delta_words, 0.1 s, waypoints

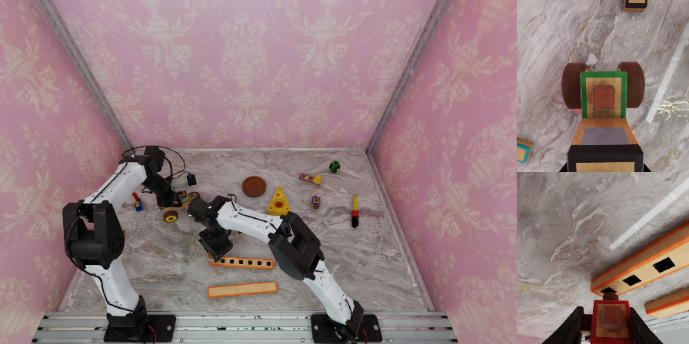R -162 822 322, -21 96 -20, 68 0 -73, 42. L -305 766 502, 28 95 10, 34 0 -94, 31. Camera 872, -1 77 64, 100 1 0

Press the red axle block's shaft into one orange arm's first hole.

R left 2 down 1 near 1 tipaway 0 close 10 L right 1 cw 1 close 10
